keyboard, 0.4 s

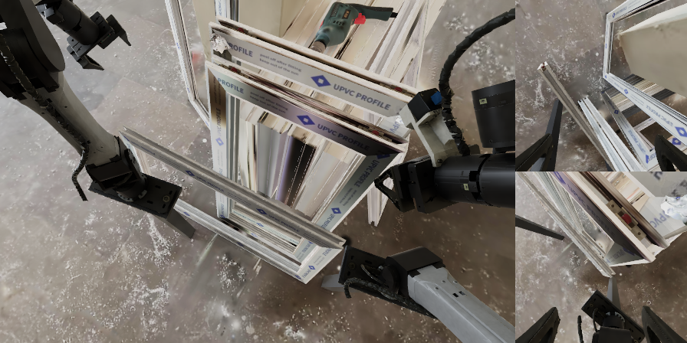R 223 419 159, -24 90 37, 94 11 34, 76. L -374 590 562, 17 96 23, 77 -28 58, 93. Camera 1285, 0 93 37, 100 0 0

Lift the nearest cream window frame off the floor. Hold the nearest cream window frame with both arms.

R> a22 f37 s9 k4 q6 l2 x1 L> a23 f47 s2 k3 q10 l4
